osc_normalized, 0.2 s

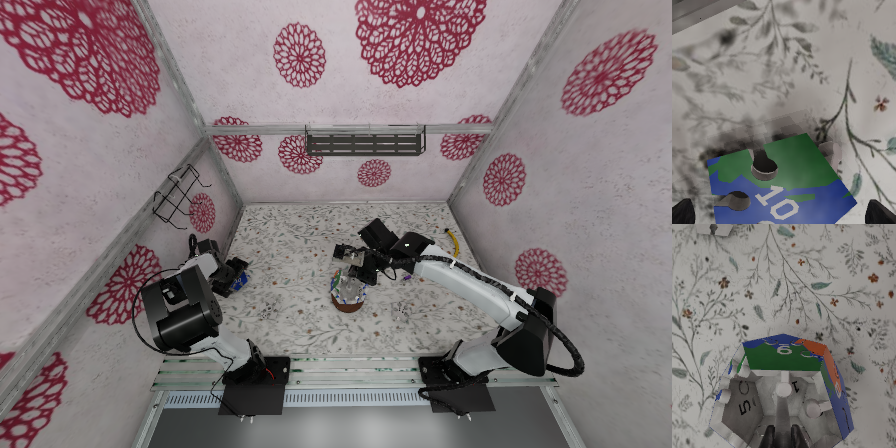R 239 9 197, 11 53 -84, 98 -21 0, 10. L 297 453 28, 24 1 -97, 89 -41 21, 93. Camera -56 59 799, 64 0 -77, 0 -100 0

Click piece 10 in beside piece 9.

[-0.013, -0.016, -0.031, -0.024, 0.024, 0.000, 1.00, 0.000, -0.001, -0.010, 0.000, 0.000, 0.000, -0.99]
